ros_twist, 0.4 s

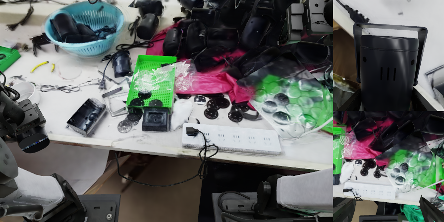R 275 -281 302, 46 -2 -89, -2 -100 1, 92. L 207 384 64, 17 13 -98, 59 -80 0, 67. Camera -91 9 565, 59 -1 -81, -1 -100 0

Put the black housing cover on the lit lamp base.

right_twist: {linear: {x: 0.000, y: 0.000, z: 0.000}, angular: {x: 0.00, y: 0.00, z: 0.00}}
right_gripper: {position: 0.092}
left_twist: {linear: {x: 0.001, y: 0.001, z: -0.014}, angular: {x: 0.00, y: 0.00, z: 0.00}}
left_gripper: {position: 0.060}
